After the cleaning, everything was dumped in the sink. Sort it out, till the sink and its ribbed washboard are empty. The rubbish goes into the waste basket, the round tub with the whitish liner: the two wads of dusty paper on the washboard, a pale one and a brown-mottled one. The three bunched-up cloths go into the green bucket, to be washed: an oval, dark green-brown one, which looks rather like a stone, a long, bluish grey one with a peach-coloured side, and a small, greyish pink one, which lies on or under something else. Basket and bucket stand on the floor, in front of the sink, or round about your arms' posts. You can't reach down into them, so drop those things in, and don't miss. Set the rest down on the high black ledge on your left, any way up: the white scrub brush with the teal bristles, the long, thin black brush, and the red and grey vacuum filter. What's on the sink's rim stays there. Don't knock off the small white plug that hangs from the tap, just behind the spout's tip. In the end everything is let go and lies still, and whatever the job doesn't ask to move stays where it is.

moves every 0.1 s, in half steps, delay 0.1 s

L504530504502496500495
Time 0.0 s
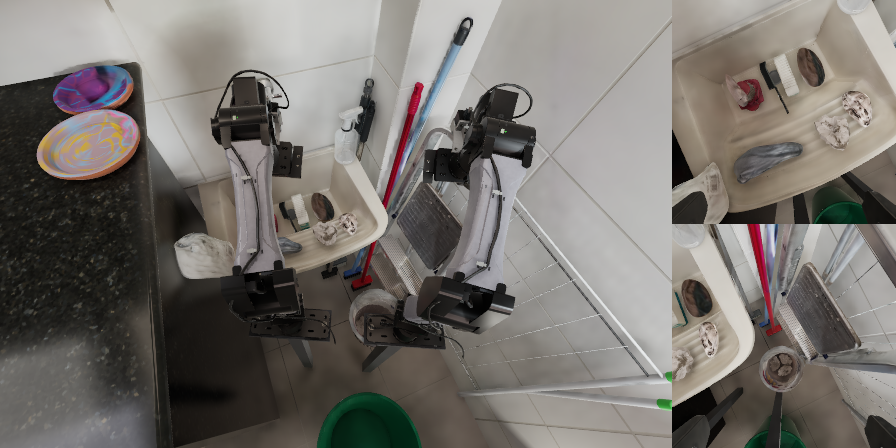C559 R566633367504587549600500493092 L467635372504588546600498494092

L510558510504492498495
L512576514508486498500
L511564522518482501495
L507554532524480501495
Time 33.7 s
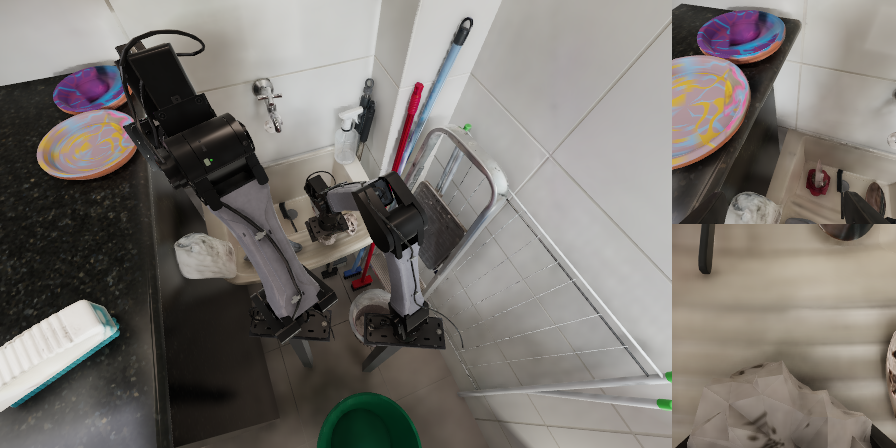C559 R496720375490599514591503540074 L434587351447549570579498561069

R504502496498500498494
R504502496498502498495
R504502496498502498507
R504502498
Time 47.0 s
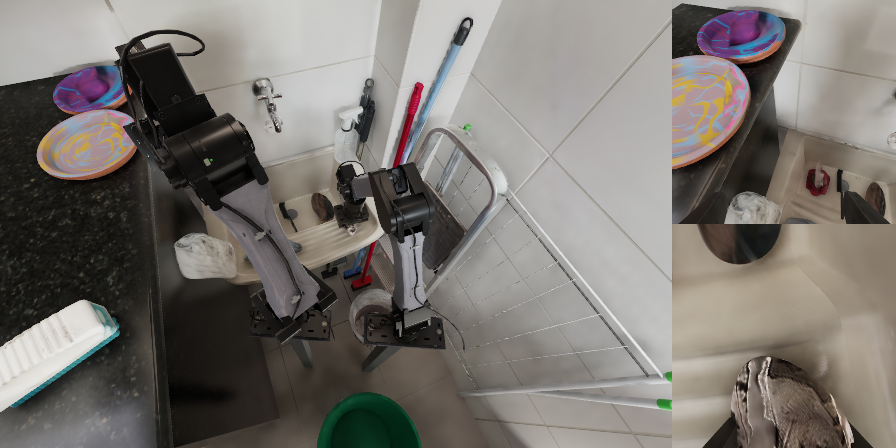C559 R516726389494599515595501530051 L434587351447549570579498561069

R500498500500500500494
R500498500500500500494
R500498500500500500494
R500498500500500500494
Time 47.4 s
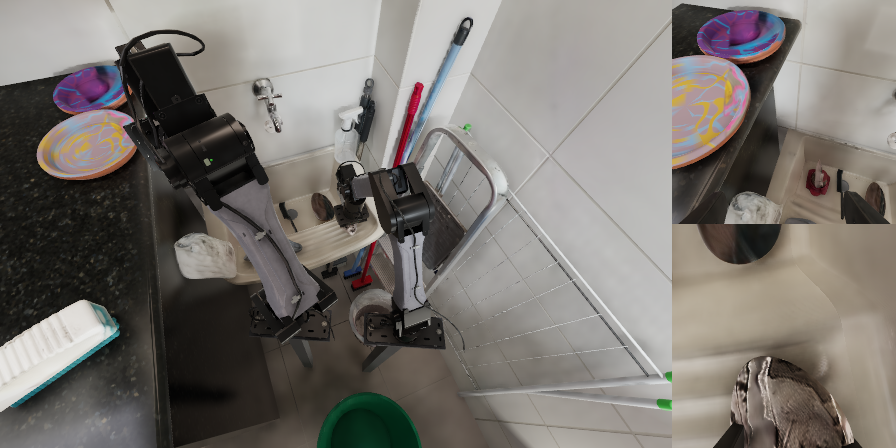C559 R516726389494599515595501530043 L434587351447549570579498561069

R500498500500500500494
R500498500500500500494
R500498500500500500494
R500498500500500500494
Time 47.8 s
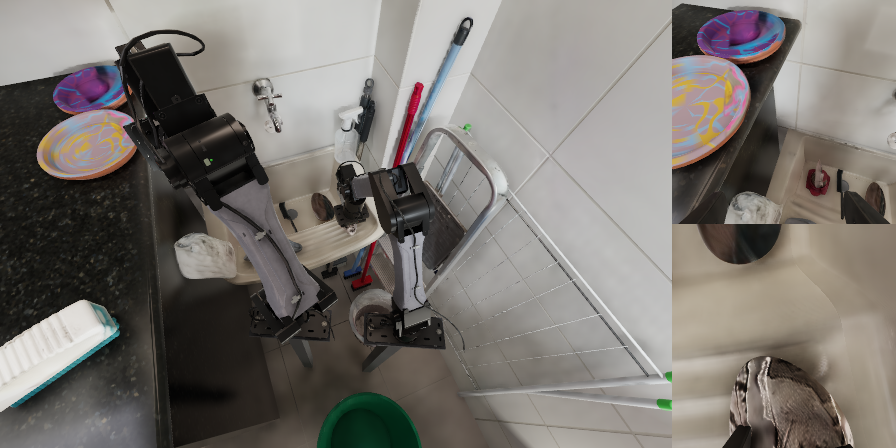C559 R516726389494599515595501530036 L434587351447549570579498561069

R500498500500500500494
R500498500500500500494
R500498500500500500495
R500498500500500500495
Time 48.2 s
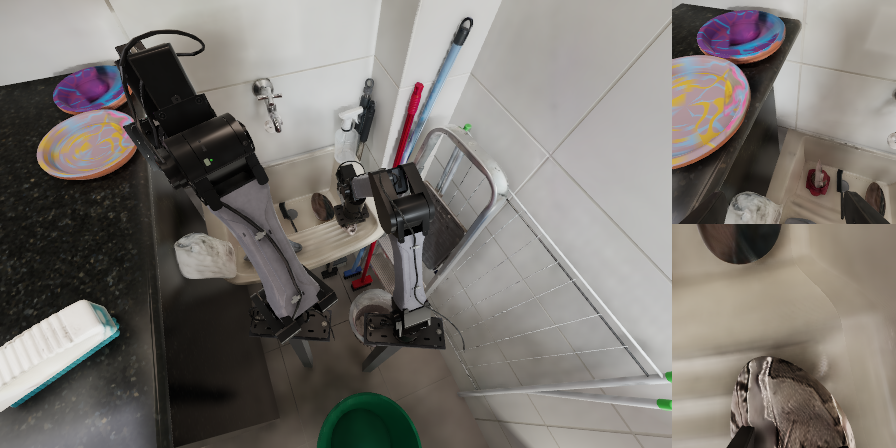C559 R516726389494599515595501530033 L434587351447549570579498561069

R500498500500500500507
hold
hold
hold
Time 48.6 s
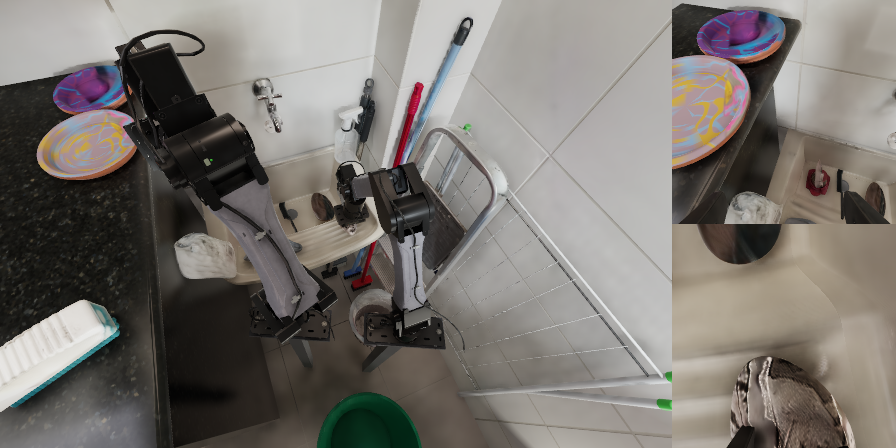C559 R516726389494599515595501530033 L434587351447549570579498561069

R506450496
R512400488
R527362475
R537338469502502502500
R555376454498506500500
R570424438490508498500
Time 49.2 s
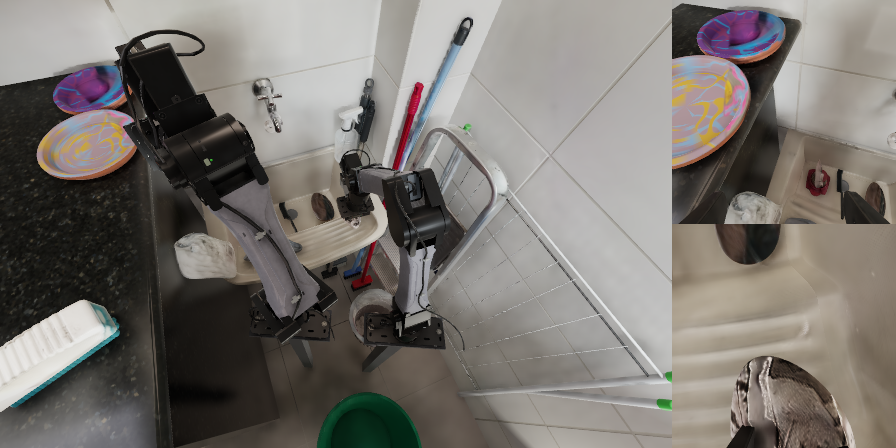C559 R518708387494598518596501529033 L434587351447549570579498561069

R572462426486506496500
R575492412484506495500
R571502414486506496500
R571504420488506498500
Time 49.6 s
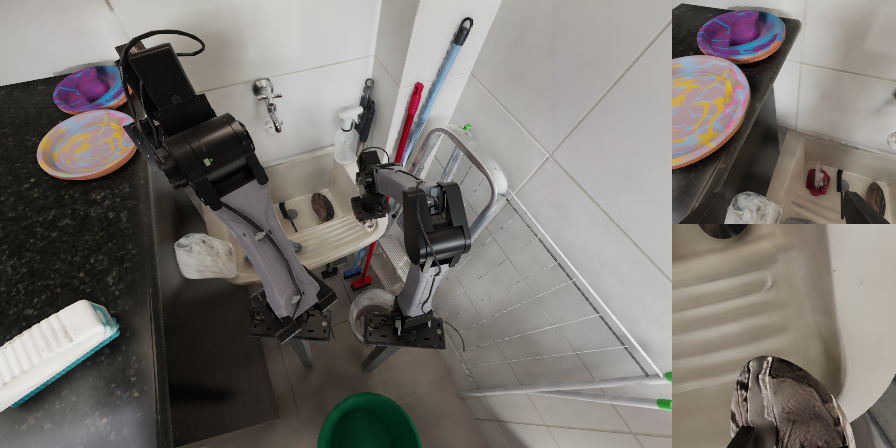C559 R529702378496599515597500523033 L434587351447549570579498561069

R568504428492506498500
R568506428492506498500
R566506428494506498500
R564506432494506500500
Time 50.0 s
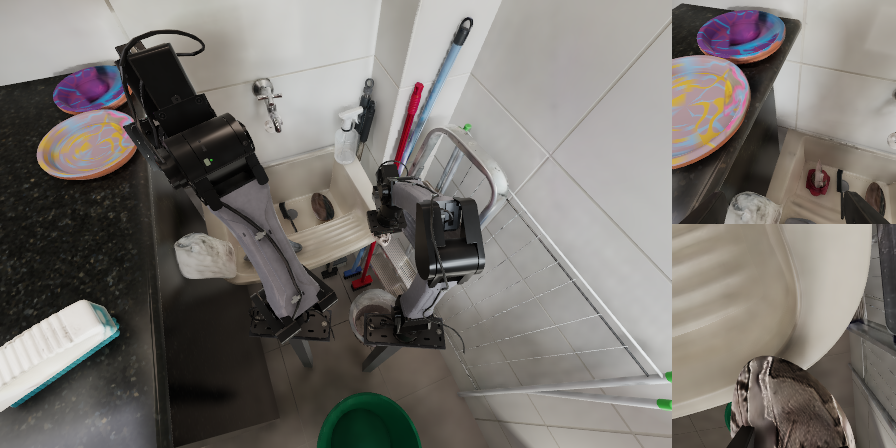C559 R540704367498600510599500517033 L434587351447549570579498561069

R560506438496504500500
R552504446496502500500
R542504453496500500500
R525500471
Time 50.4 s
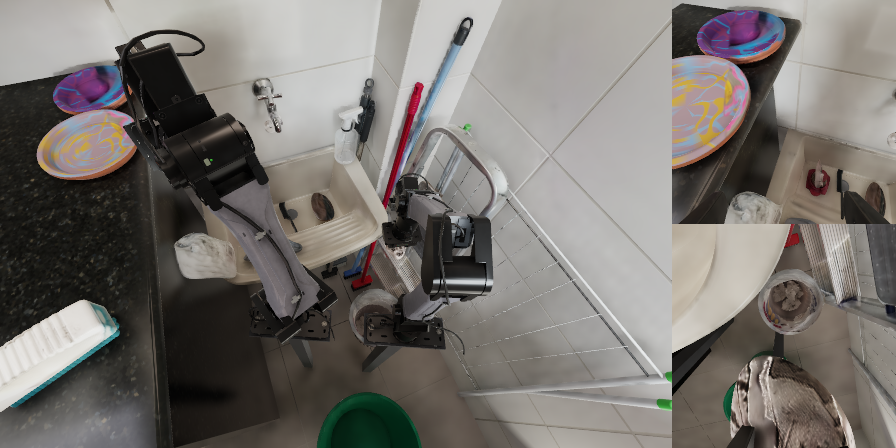C559 R550706357500600507599499511033 L434587351447549570579498561069

R521500473
R519498475498498500500
R519500471
R517498475
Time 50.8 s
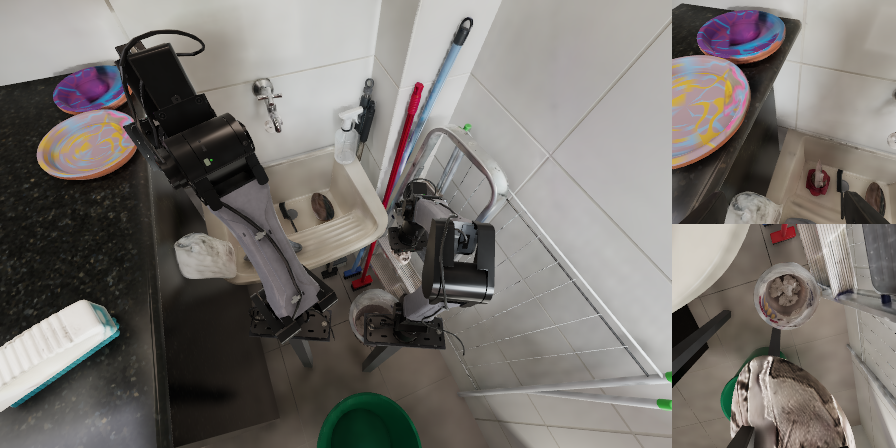C559 R554707354500600506599499511033 L434587351447549570579498561069

R515500476
R515498478498498500500
R515498478
R515498478498500500500
